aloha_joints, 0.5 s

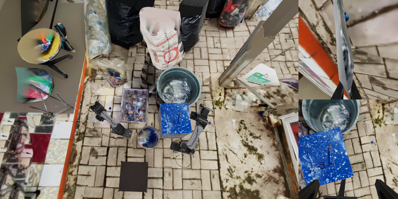R joints -12 76 99 -85 -5 -13, 271 -349 305, 48 1 -88, 3 -100 1, 92. L joints 64 147 51 29 -22 78, 95 665 -206, -19 49 -85, -22 -87 -45, 12. Camera -233 -45 1748, 35 9 -93, 26 -97 0
[1.125, 2.560, 0.886, 0.509, -0.385, 1.362, 0.13, -0.217, 1.319, 1.723, -1.478, -0.095, -0.219, 1.00]

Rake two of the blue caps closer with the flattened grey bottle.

[1.074, 2.504, 0.656, 0.690, -0.422, 1.315, 0.00, -0.217, 1.319, 1.723, -1.478, -0.095, -0.219, 1.00]
